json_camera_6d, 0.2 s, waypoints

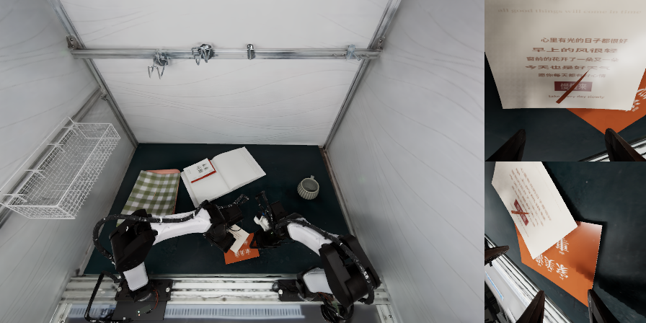R 58 351 844, -60 59 54, 77 24 59, 42. L -91 339 849, 1 65 76, 81 44 -39, 79. Camera 915, 0 -63 -78
{"right": {"position": [0.058, 0.351, 0.844], "rotation": [-0.220, -0.768, 0.601, 0.768, 0.244, 0.592], "gripper": 0.042}, "left": {"position": [-0.091, 0.339, 0.849], "rotation": [0.581, -0.624, 0.523, 0.813, 0.435, -0.386], "gripper": 0.079}}

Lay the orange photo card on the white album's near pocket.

{"right": {"position": [0.060, 0.360, 0.839], "rotation": [-0.228, -0.746, 0.625, 0.761, 0.265, 0.593], "gripper": 0.043}, "left": {"position": [-0.093, 0.342, 0.850], "rotation": [0.584, -0.620, 0.524, 0.812, 0.441, -0.383], "gripper": 0.080}}
